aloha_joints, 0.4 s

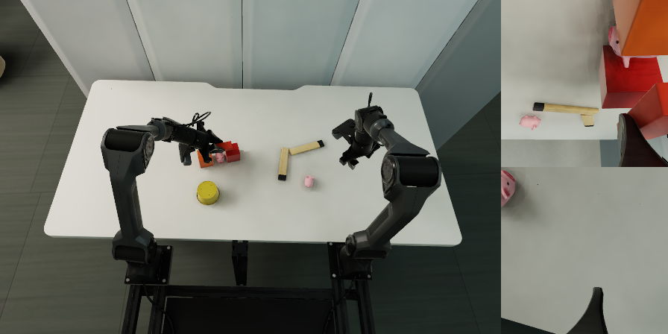R joints 0 99 -62 -16 60 -26, 296 -357 143, -6 -21 -98, 53 -83 15, 60. L joints -6 120 -65 -71 42 -54, 386 106 88, 16 -69 -71, 98 22 1, 29. Camera -189 25 1021, 47 -3 -88, -2 -100 2
[-0.108, 2.092, -1.126, -1.238, 0.725, -0.935, 0.29, -0.005, 1.731, -1.084, -0.274, 1.055, -0.452, 0.60]

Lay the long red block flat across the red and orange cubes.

[-0.101, 2.140, -1.114, -1.285, 0.699, -0.878, 0.17, -0.005, 1.731, -1.084, -0.274, 1.055, -0.452, 0.59]
